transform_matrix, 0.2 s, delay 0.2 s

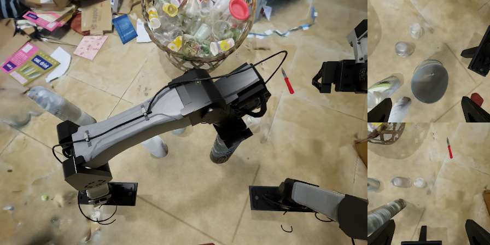R 273 -359 510, 47 -2 -88, -3 -100 0, 92. L 191 -109 429, 17 -38 -91, -90 -44 1, 92. Camera -10 -7 920, 38 6 -92, 3 -100 -5
right matrix: 0.883 -0.031 0.468 0.273 -0.025 -1.000 -0.018 -0.359 0.468 0.004 -0.884 0.510; gripper: 0.092
left matrix: 0.411 -0.895 0.172 0.191 -0.813 -0.445 -0.375 -0.109 0.412 0.015 -0.911 0.429; gripper: 0.092

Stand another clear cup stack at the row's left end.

right matrix: 0.883 -0.030 0.468 0.273 -0.024 -1.000 -0.019 -0.359 0.468 0.006 -0.884 0.510
left matrix: 0.411 -0.896 0.168 0.191 -0.818 -0.444 -0.365 -0.125 0.402 0.012 -0.916 0.384
